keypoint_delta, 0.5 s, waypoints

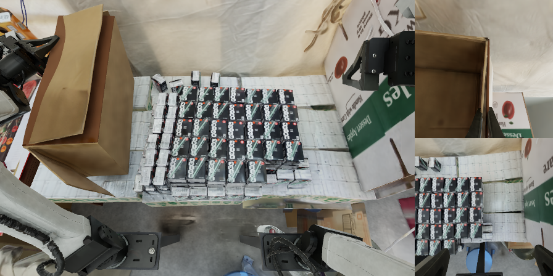R 283 250 230, 1 89 46, 100 0 -3, 94. L -390 335 437, 56 -2 83, -1 -100 -1, 6. Camera 642, -1 90 43, 100 1 0

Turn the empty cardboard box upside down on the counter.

R500500500500500500500500500 L504521492515503488517491486
